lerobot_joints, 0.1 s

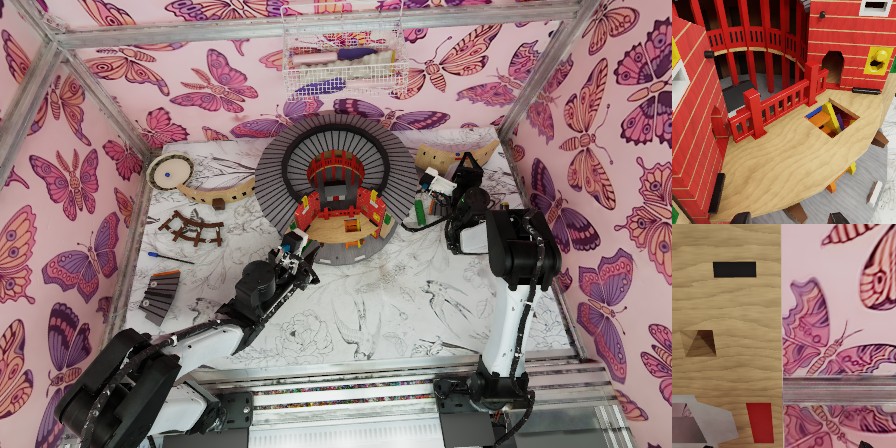R joints -3 134 60 75 10 -91, 562 -372 103, 97 -25 0, 0 0 100, 61. L joints -36 89 26 48 2 2, 329 58 140, 76 -59 -27, -62 -79 -1, 33. Camera 25 7 869, 44 -2 -90, -6 -100 -1
{"right_j1.pos": -3.5, "right_j2.pos": 134.3, "right_j3.pos": 60.1, "right_j4.pos": 75.1, "right_j5.pos": 9.8, "right_j6.pos": -91.1, "right_grip.pos": 67, "left_j1.pos": -36.0, "left_j2.pos": 89.3, "left_j3.pos": 25.9, "left_j4.pos": 47.7, "left_j5.pos": 2.0, "left_j6.pos": 2.4, "left_grip.pos": 36}

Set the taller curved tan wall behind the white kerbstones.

{"right_j1.pos": -3.1, "right_j2.pos": 138.4, "right_j3.pos": 61.8, "right_j4.pos": 77.5, "right_j5.pos": 10.4, "right_j6.pos": -91.1, "right_grip.pos": 68, "left_j1.pos": -36.0, "left_j2.pos": 89.3, "left_j3.pos": 25.9, "left_j4.pos": 47.7, "left_j5.pos": 2.0, "left_j6.pos": 2.4, "left_grip.pos": 36}
